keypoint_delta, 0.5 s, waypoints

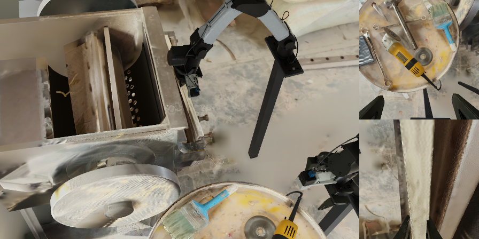R 16 1487 1072, -24 97 -5, -93 -24 -27, 21. L 356 1112 451, -47 87 -17, -30 3 95, 92. Camera 1433, 0 85 52, 100 0 0

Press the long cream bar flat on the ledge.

R501501499515503499487496493 L500500500500499500500500500
